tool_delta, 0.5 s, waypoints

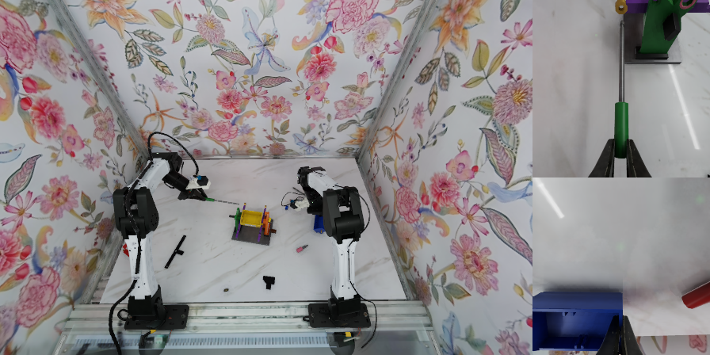R 239 865 506, 39 92 -10, 25 0 97, 3. L -268 794 542, 65 76 -10, -16 1 -99, 12. Camera 901, 0 77 64, 100 0 0

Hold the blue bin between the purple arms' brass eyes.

R501505433493506521497 L503500503500500500488
